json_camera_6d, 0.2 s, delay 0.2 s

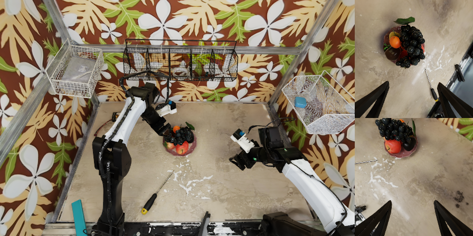R 263 159 796, -42 17 89, 73 -52 44, 83. L -65 55 844, 41 59 69, 55 44 -71, 95. Camera 885, 1 -63 -78
{"right": {"position": [0.263, 0.159, 0.796], "rotation": [-0.539, -0.837, -0.093, 0.731, -0.519, 0.442], "gripper": 0.083}, "left": {"position": [-0.065, 0.055, 0.844], "rotation": [0.726, -0.672, 0.144, 0.549, 0.441, -0.710], "gripper": 0.095}}

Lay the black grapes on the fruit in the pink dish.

{"done": true}
